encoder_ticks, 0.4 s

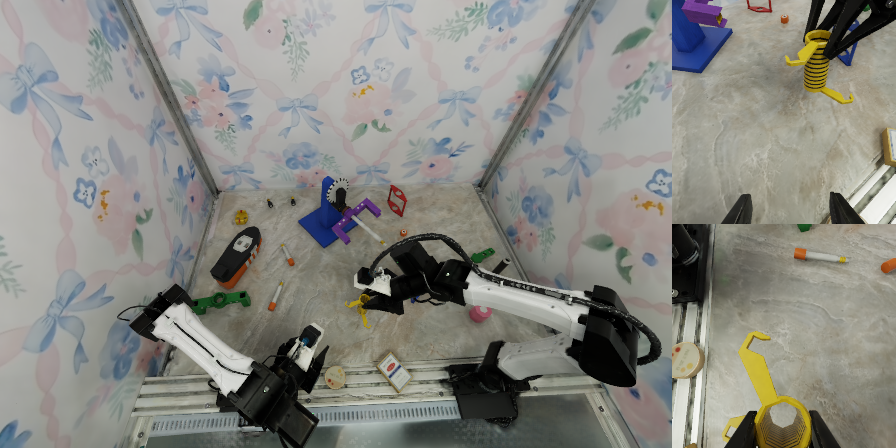R joints 50 77 51 -24 -25 -24, 172 12 157, 4 72 -69, 99 -10 -4, 29. L joints -126 47 31 -75 -61 -89, 67 146 157, 71 -51 -49, -60 -80 -3, 45. Camera -123 113 859, 62 -3 -78, -5 -100 1
2616,2928,2629,1774,1765,1772,29,619,2579,2396,1192,1350,1037,45

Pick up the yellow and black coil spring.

2616,2928,2629,1774,1765,1772,0,738,2668,2310,1667,1263,1308,46
